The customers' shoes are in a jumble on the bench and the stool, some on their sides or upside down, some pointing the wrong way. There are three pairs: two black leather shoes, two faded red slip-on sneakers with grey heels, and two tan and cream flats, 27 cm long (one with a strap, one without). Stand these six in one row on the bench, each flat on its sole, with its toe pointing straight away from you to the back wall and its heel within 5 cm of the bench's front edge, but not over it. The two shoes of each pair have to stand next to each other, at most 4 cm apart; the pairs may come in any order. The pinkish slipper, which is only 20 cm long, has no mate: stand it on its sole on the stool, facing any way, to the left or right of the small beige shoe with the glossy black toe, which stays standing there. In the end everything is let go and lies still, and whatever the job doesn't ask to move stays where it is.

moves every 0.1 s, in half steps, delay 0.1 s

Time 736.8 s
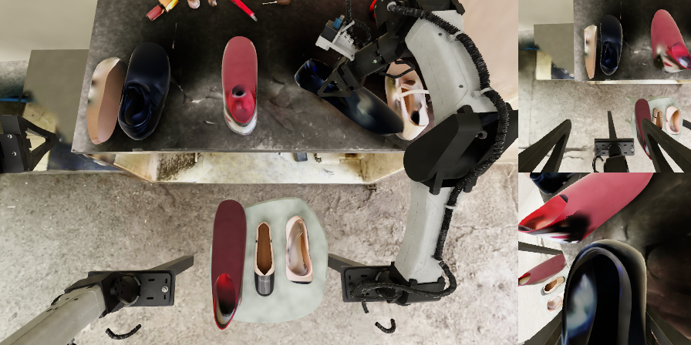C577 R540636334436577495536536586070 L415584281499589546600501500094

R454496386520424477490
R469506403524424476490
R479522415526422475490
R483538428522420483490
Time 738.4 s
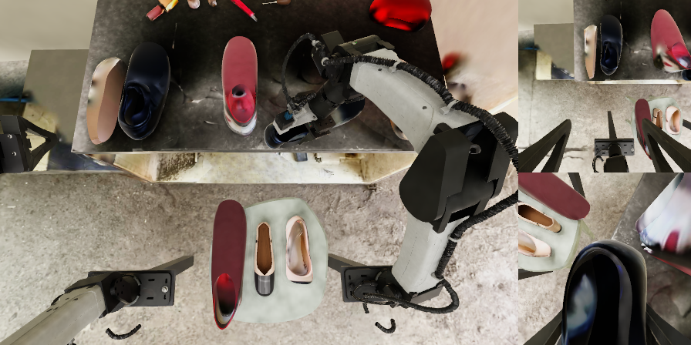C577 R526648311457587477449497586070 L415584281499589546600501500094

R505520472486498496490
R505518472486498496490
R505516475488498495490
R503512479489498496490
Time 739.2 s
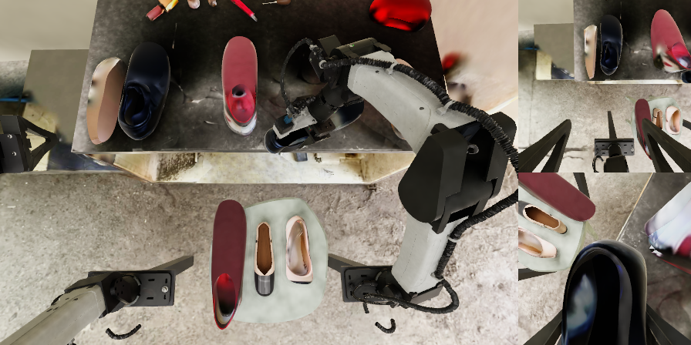C577 R526649308458587474447501585070 L415584281499589546600501500094

R503510497
R502510499
R502510499
R501508502
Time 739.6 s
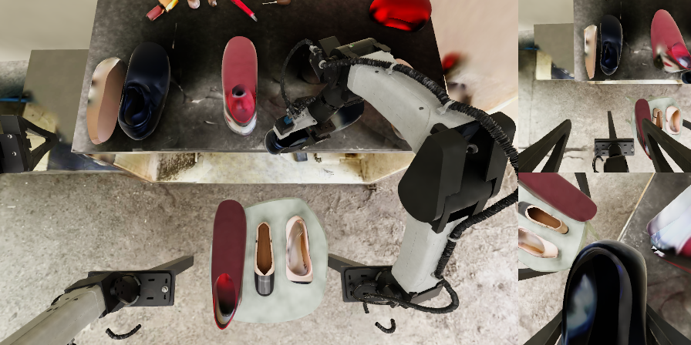C577 R526649308459587472447502585070 L415584281499589546600501500094

R501506502
hold
hold
hold
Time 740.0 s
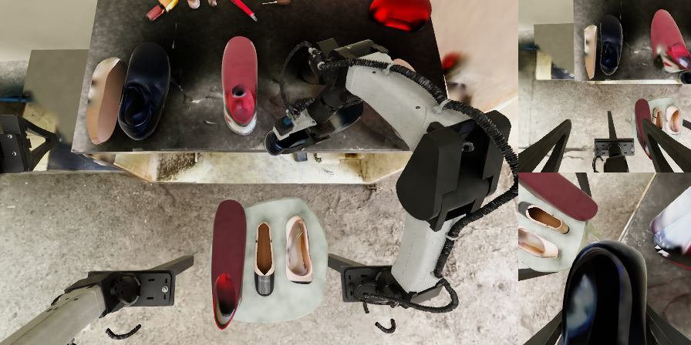C577 R526650307459587471447503585070 L415584281499589546600501500094

hold
R496516501
R492534499
R490546501
R485550507
R483534514507502502490
R485520516507502502490
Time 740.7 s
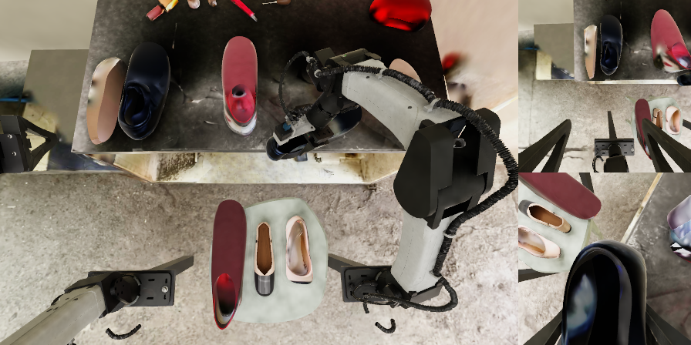C577 R527655305461586469447507585070 L415584281499589546600501500094

R485518516505502503490
R483518514505502503490
R483518514507502505490
R485518516507502505524
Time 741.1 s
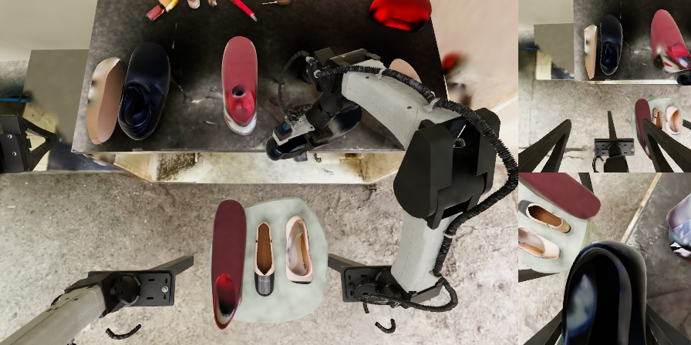C577 R527655305460587469448506585070 L415584281499589546600501500094

R486518515505500503524
R488516510505500503519
R496506501
R500496497
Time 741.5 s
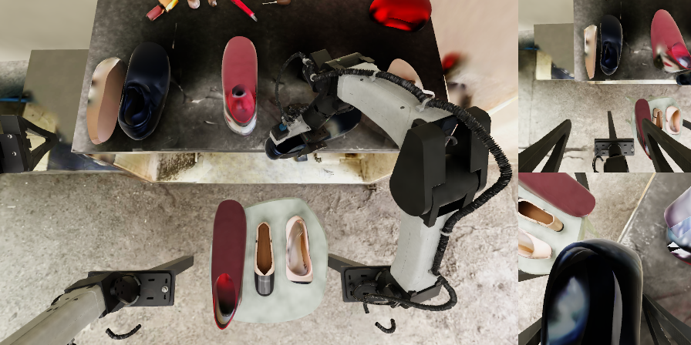C577 R525658307460587472448503585092 L415584281499589546600501500094

R500492497
R506476500 L507498502502506496500
R510462502 L515496503505512493500
R517434507 L538488504510526484500
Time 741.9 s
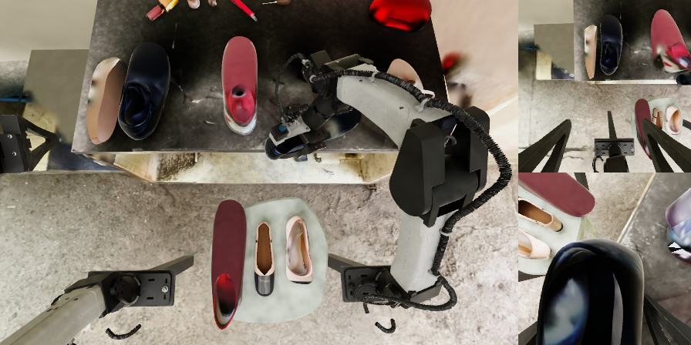C577 R525659307459587472447503585092 L415584281499589546600501500094

R523406512 L558482506515540474500
R535380510496502495500 L587476506520556465500
R548368503493506492500 L610472508523566459500
R569362482487520485500 L635480510523572462500
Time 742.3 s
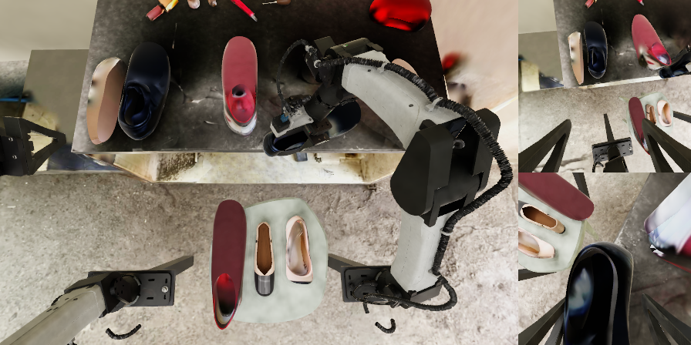C577 R525649310459587473448502586093 L421582282515586549598492484094

R585362461483530478500 L651490512522572468500
R596360440485544476500 L666508518520570477500
R601352436494554478500 L664516525519562486500
R600356435506564482500 L659528534519552497500
